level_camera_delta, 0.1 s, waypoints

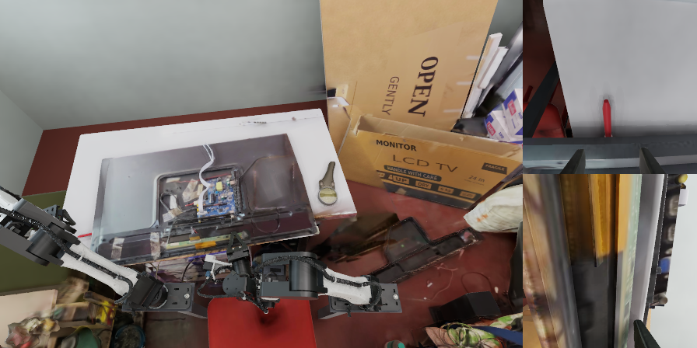R -105 960 287, -25 10 96, -1 -99 10, 37. L -634 926 305, 28 96 6, -22 0 98, 40. Camera 985, -2 88 48, 100 2 0

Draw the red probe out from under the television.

R496452501500500498463 L501500500500501500499
